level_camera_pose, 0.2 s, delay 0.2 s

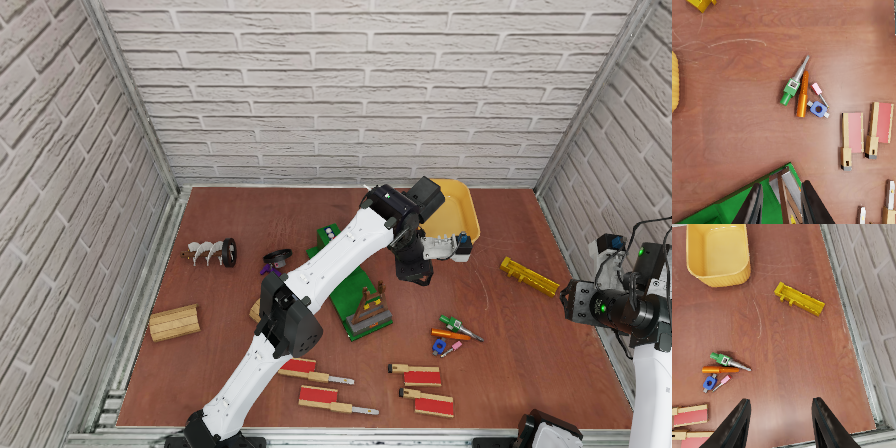R 438 622 340, 10 79 60, 99 1 -17, 47. L 187 707 440, 43 90 -3, -4 -1 -100, 26. Camera 901, 0 77 63, 100 0 0
R609656335510579560599501483047 L547677360543590497496499400026

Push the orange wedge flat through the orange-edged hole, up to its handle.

R609655334511579560598499482045 L554694354542590490487495401025
